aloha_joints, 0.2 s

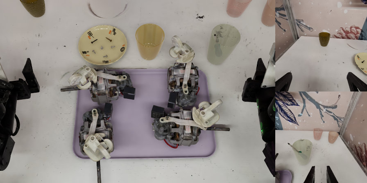R joints 13 54 17 25 22 -3, 331 -295 191, 96 -16 -22, -14 -98 12, 18. L joints -1 90 12 70 -9 -1, 368 321 128, 98 13 -16, 14 -99 0, 91. Camera -2 1 728, 44 -1 -90, -1 -100 0
[-0.023, 1.564, 0.202, 1.216, -0.154, -0.022, 1.00, 0.228, 0.944, 0.299, 0.429, 0.377, -0.045, 0.19]

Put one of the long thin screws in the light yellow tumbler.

[-0.023, 1.564, 0.202, 1.216, -0.154, -0.022, 1.00, 0.310, 0.879, 0.407, 0.149, 0.336, -0.088, 0.19]
